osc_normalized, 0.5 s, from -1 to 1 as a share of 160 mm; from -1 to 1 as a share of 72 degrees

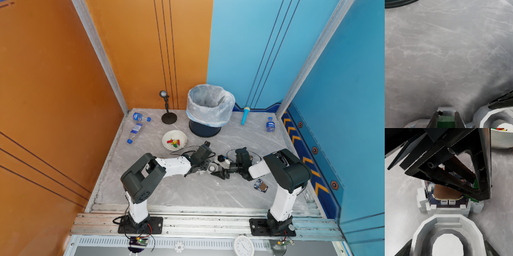R 283 -50 20, 15 90 -41, 98 -17 -2, 62. L 328 6 42, 57 -30 -77, -45 -89 1, 15. Camera -119 75 865, 64 0 -77, 1 -100 1

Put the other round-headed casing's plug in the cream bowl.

[0.002, 0.000, 0.000, -0.001, 0.000, -0.002, 0.55, 0.085, 0.131, 0.275, -0.013, -0.012, -0.103, 1.00]
